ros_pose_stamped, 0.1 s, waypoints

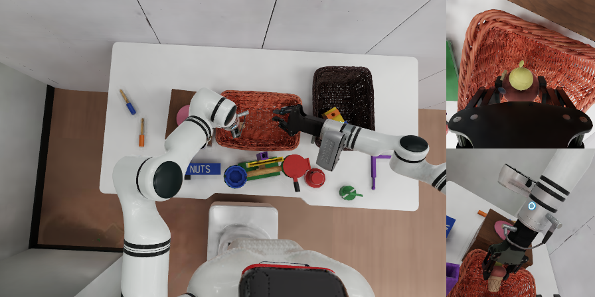R 436 -33 233, 33 80 -50, 83 1 56, 16. L 421 86 112, 6 -16 -98, 95 31 1, 41. Camera 275 115 955, 8 1 -100, 5 -100 -1
right_pose: {position: {x: 0.4362, y: -0.0329, z: 0.2327}, orientation: {x: -0.512, y: -0.700, z: -0.485, w: 0.117}}
right_gripper: {position: 0.0158}
left_pose: {position: {x: 0.4212, y: 0.0857, z: 0.1124}, orientation: {x: 0.584, y: 0.807, z: -0.048, w: 0.073}}
left_gripper: {position: 0.0415}

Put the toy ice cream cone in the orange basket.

right_pose: {position: {x: 0.4319, y: -0.0481, z: 0.2377}, orientation: {x: -0.458, y: -0.730, z: -0.489, w: 0.135}}
right_gripper: {position: 0.0157}
left_pose: {position: {x: 0.4207, y: 0.0957, z: 0.0824}, orientation: {x: 0.591, y: 0.802, z: -0.046, w: 0.067}}
left_gripper: {position: 0.0000}
